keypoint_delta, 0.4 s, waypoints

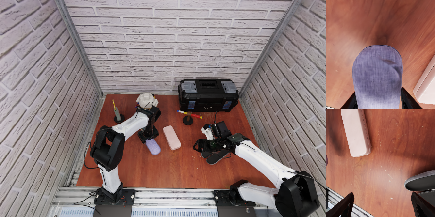R 225 785 344, -44 87 23, 90 42 14, 86. L -73 815 409, -1 100 0, 84 1 55, 58. Camera 900, 1 78 62, 100 -2 0

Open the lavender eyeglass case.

R377508477527500565523429617 L450508479488500496511501508
